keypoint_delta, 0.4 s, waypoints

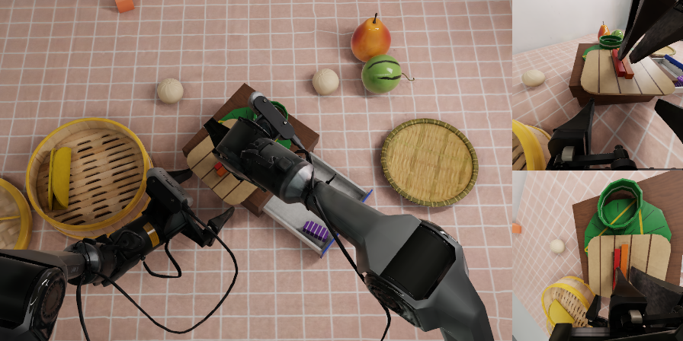R -47 831 363, -10 94 33, 67 31 -67, 17. L -101 882 317, 63 43 64, 71 0 -70, 99. Camera 941, -2 93 38, 100 2 0

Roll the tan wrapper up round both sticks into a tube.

R509483499466486527522514472 L501501507504501496499502503
